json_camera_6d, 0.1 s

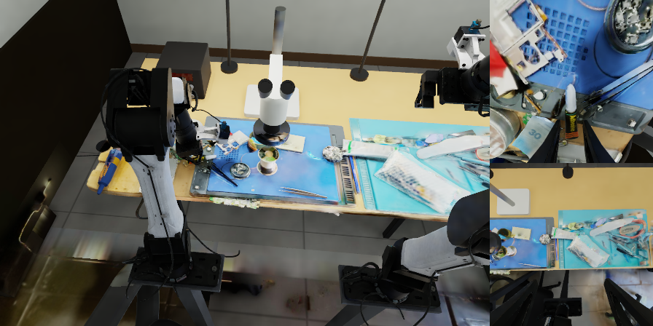R 395 -117 619, 5 17 98, 100 7 -6, 95. L -140 -16 907, 16 60 78, 15 77 -62, 33. Camera 722, 0 -61 -79
{"right": {"position": [0.395, -0.117, 0.619], "rotation": [0.084, -0.983, 0.162, 0.995, 0.074, -0.064], "gripper": 0.095}, "left": {"position": [-0.140, -0.016, 0.907], "rotation": [0.976, -0.215, -0.029, 0.151, 0.770, -0.620], "gripper": 0.033}}

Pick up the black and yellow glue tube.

{"right": {"position": [0.395, -0.117, 0.619], "rotation": [0.084, -0.983, 0.162, 0.995, 0.075, -0.064], "gripper": 0.095}, "left": {"position": [-0.142, -0.019, 0.908], "rotation": [0.975, -0.222, -0.026, 0.160, 0.774, -0.613], "gripper": 0.032}}
